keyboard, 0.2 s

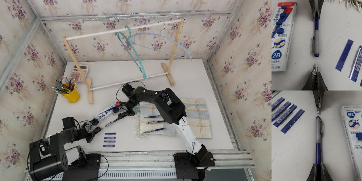R -121 909 385, -61 67 -42, -55 1 83, 8. L -244 908 306, 65 63 43, 55 -1 -84, 5. Camera 923, -2 84 54, 100 2 0

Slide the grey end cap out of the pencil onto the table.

R> w1 x8 L> x5
